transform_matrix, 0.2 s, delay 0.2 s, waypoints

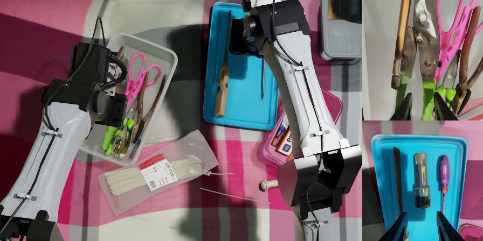R 520 -118 73, 22 -3 -98, -9 -100 1, 43. L 371 190 48, 11 -3 -99, -16 -99 1, 32. Camera 227 27 861, 15 0 -99, 2 -100 0
right matrix: 0.972 -0.086 0.217 0.520 -0.081 -0.996 -0.033 -0.118 0.219 0.014 -0.976 0.073; gripper: 0.043
left matrix: 0.982 -0.159 0.106 0.371 -0.157 -0.987 -0.027 0.190 0.109 0.010 -0.994 0.048; gripper: 0.032

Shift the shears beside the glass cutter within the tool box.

right matrix: 0.951 -0.061 0.304 0.471 -0.143 -0.956 0.257 -0.110 0.275 -0.287 -0.918 0.169; gripper: 0.032
left matrix: 0.984 -0.161 0.076 0.370 -0.160 -0.987 -0.019 0.184 0.078 0.006 -0.997 0.025; gripper: 0.031
